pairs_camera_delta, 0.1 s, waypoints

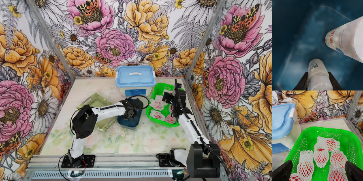R 252 28 857, 3 -40 92, 99 17 4, 92. L -48 193 927, -1 33 94, 98 -21 8, 32. Camera 879, 1 -64 -77

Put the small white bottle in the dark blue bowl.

R: position x=-10 y=+6 z=-3 | L: position x=-1 y=+2 z=-2 rotation rx=-0.2 ry=-0.5 rz=+0.4 grip=+22
